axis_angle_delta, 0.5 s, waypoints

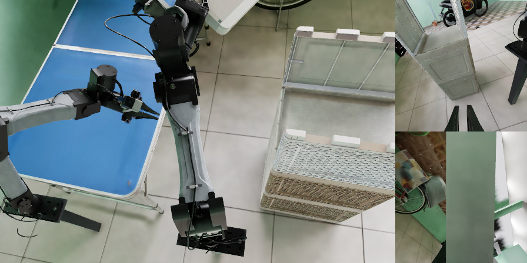R 444 -238 539, 97 -15 18, -22 -34 91, 27. L 307 -94 185, -12 -95 -29, -94 20 -27, 11. Camera -91 -370 976, 41 15 -90, 17 -98 -9

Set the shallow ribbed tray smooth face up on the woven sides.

right position: -4.1 -6.3 0.5; rotation: -0.46 0.02 -0.89 18.7; gripper: 0.0
left position: -0.6 0.8 -2.7; rotation: 0.48 0.86 0.14 7.9; gripper: 1.0
